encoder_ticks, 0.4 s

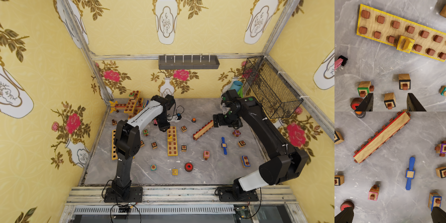R joints 13 86 90 -79 3 13, 299 -244 240, 26 0 -97, 0 -100 0, 88. L joints -32 118 109 -78 -1 41, 349 93 145, 5 -1 -100, -95 -31 -4, 39. Camera -141 58 882, 65 1 -76, 0 -100 -2
2198,3030,3076,1147,2082,2196,88,1684,3391,3290,1158,2039,2511,39

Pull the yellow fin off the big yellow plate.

2198,3030,3076,1147,2082,2196,88,1629,3450,3314,1171,2046,2613,38
